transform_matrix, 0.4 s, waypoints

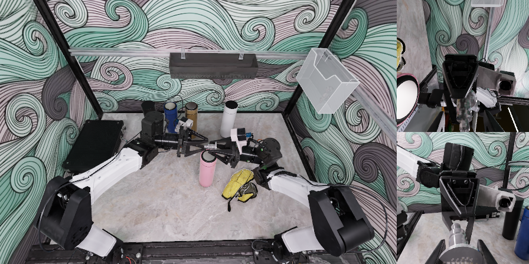R 284 -52 286, 15 98 11, 99 -15 -1, 36. L 292 -17 297, -3 -99 -12, 3 -12 99, 43. Camera -94 21 828, 64 -3 -77, -2 -100 2
right matrix: -0.005 0.989 0.150 0.284 -0.107 -0.149 0.983 -0.052 0.994 -0.011 0.107 0.286; gripper: 0.036
left matrix: 0.999 0.034 -0.033 0.292 -0.028 -0.120 -0.992 -0.017 -0.037 0.992 -0.119 0.297; gripper: 0.043

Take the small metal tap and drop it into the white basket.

right matrix: 0.008 0.958 0.287 0.293 -0.107 -0.285 0.953 -0.082 0.994 -0.038 0.100 0.299; gripper: 0.000
left matrix: 0.961 -0.273 0.033 0.275 -0.025 -0.208 -0.978 0.022 0.274 0.939 -0.207 0.290; gripper: 0.044
